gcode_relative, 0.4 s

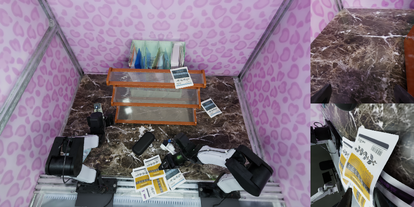R 90 -25 49, -34 76 -56, 20 -52 -83, 32. L 372 346 62, 81 25 -53, 24 -97 -9, 90. Camera -97 1 973, 52 2 -85, 4 -100 -1

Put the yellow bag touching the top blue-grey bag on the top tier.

T1 G91 G1 X0.0 Y-0.5 Z0.1 A-0.2 B-0.1 C0.0 S32.3
